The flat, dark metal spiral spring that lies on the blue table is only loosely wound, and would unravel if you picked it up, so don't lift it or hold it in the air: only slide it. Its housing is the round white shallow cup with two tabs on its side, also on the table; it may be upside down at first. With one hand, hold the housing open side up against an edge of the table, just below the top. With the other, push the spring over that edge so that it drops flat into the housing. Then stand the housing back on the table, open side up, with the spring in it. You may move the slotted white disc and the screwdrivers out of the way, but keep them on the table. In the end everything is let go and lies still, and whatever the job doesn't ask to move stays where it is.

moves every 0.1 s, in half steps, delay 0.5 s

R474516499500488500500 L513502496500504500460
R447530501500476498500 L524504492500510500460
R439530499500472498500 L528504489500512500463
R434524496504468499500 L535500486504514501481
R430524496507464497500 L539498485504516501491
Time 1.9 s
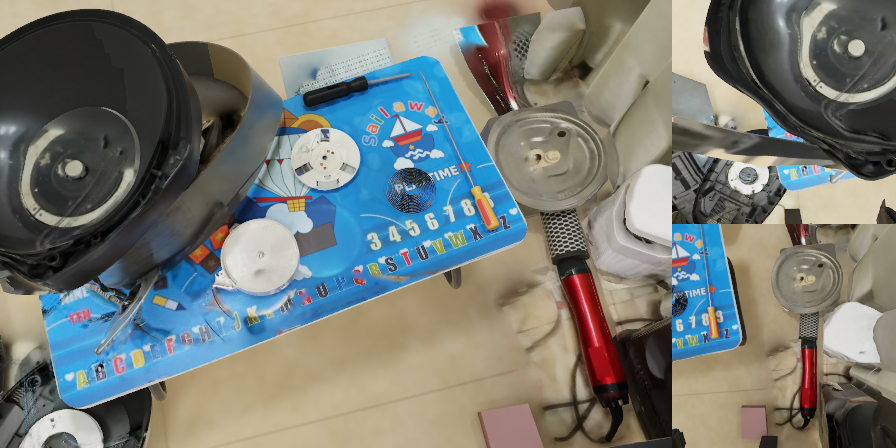C569 R589603307491588547599502515092 L415602281497588547599497511092

R436520495506466499500 L537496486504516501500
R434522494504466499500 L537498488504518501500
R428524495506464499500 L539500489504518501500
R432522494506466501500 L537500488504518501500
R432526492504464501500 L539498489504518501500
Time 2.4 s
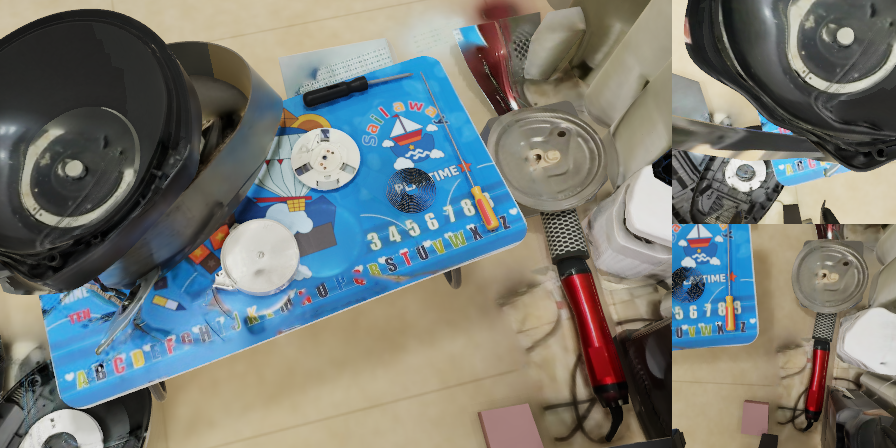C569 R579610308485590542596502529092 L418603280499589546600497507035

R428528495504462501500 L541500489504520501500
R434524494502464500500 L536500490504518501500
R432530496500464500500 L536500490504516501500
R425538499500460500500 L539500489504518501500
R433534498500464502500 L534498490504516501500
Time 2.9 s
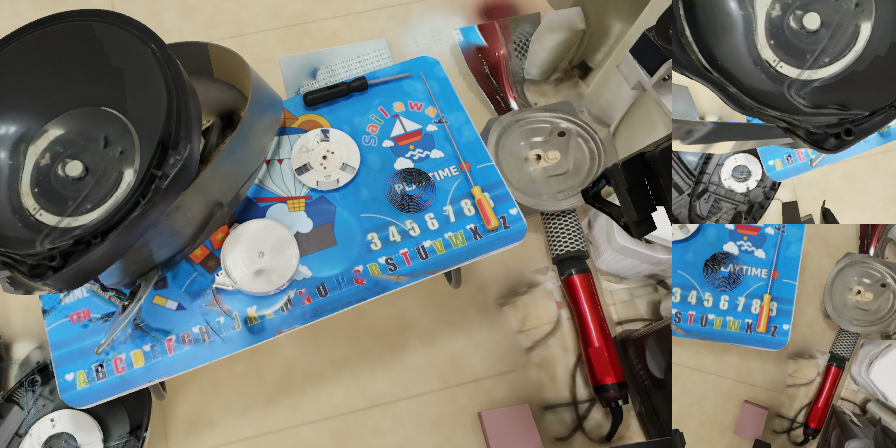C569 R566618308478590538587500549092 L424604277503589546600497499034

R432536494498462502500 L532498490504516501500
R426536495500460502500 L537500488504516501500
R434530494500464502500 L532500490504514501500
R432536494498462500500 L532500490504514501500
R426536495500458500500 L534500490504514501500
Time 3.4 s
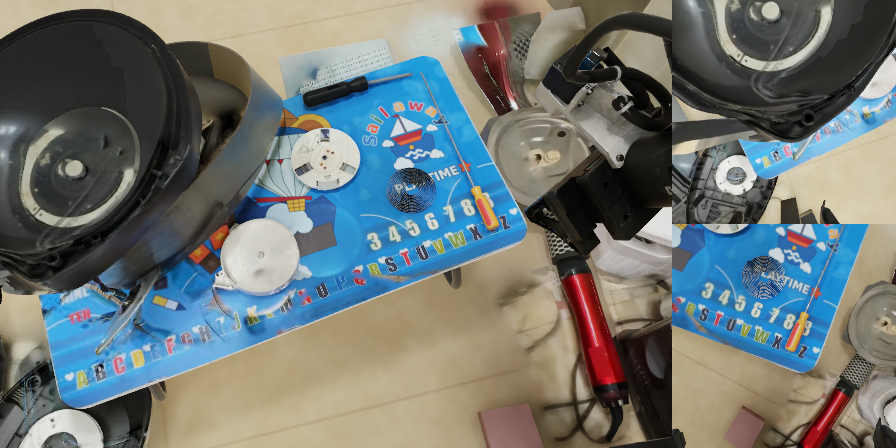C569 R553624308471590533574499567092 L431605275508589546599497489034

R434530494500464502500 L530500491504512501500
R432530494500462502500 L530500491504512499500
R425530497499458504500 L532500490504512499500
R434526496499462504500 L528500493504510501500
R429522499501460504500 L530500491504510501500
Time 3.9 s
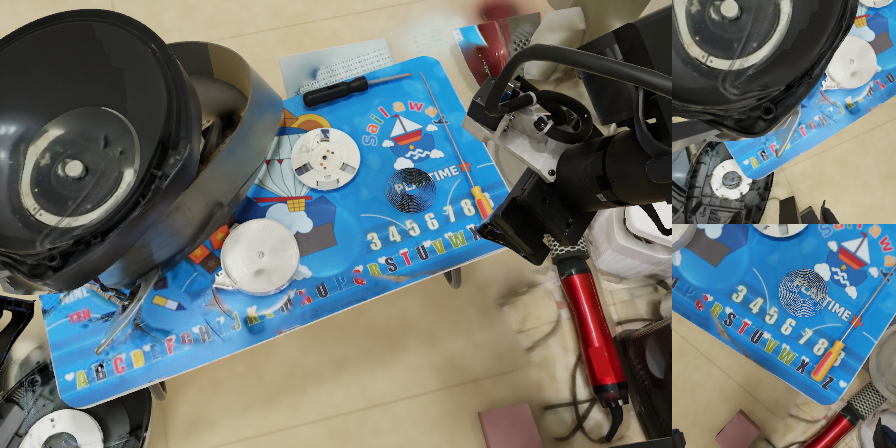C569 R541632308466590525558499582092 L438606273512589545598497478034

R420512504505456507500 L532502490504512501500
R426504505506462509500 L526500490504510501500
R424512503504460509500 L528500491504510501500
R418512506504458509500 L532500490504512501500
R426506505504464509500 L526500492502510500500
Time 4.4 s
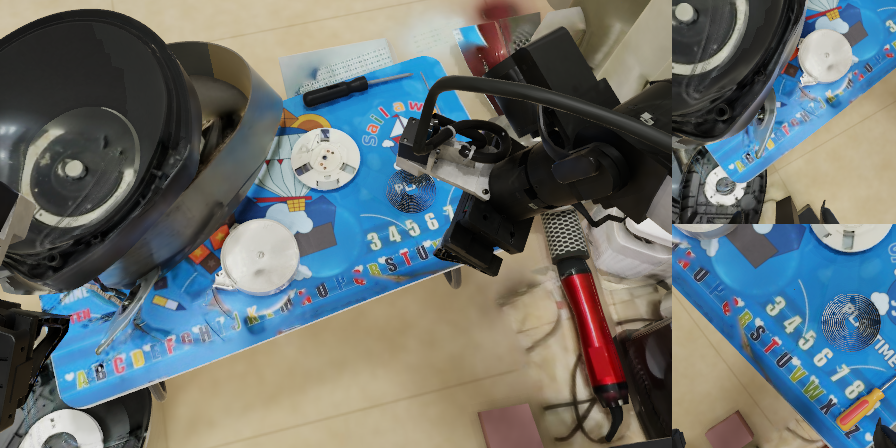C569 R530642307464592513538502592092 L444606271517588544595497470034

R424512503504460509500 L526500490504510501500
R418514504504456509500 L532502490504512501500
R428506503504462509500 L526500490504510501500
R431512498503462507500 L524500492504508501500
R435508499503464509500 L523500494504508501500
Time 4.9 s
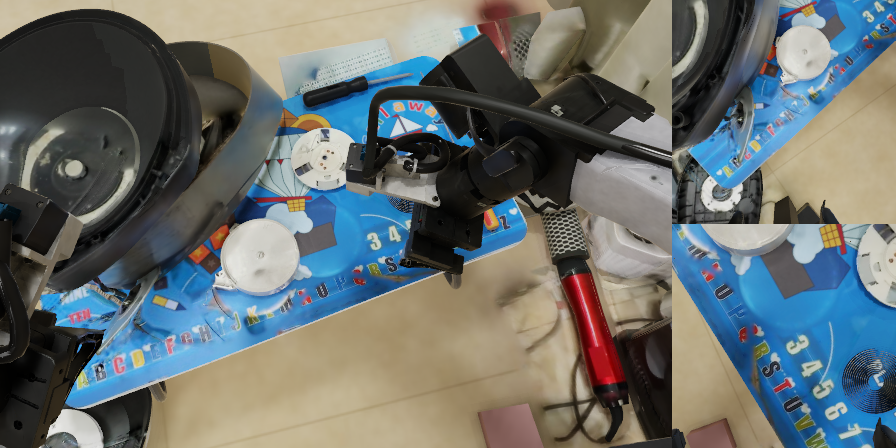C569 R519648307462592505518503598092 L450607269520588543592497462034

R431510502503464509500 L526500492502508500500
R450506497501472506500 L515500495
R454502496501474506500 L513500496504504499500
R456496496501476508500 L513500496504504501500
R454498498501478508500 L515498497504506501500
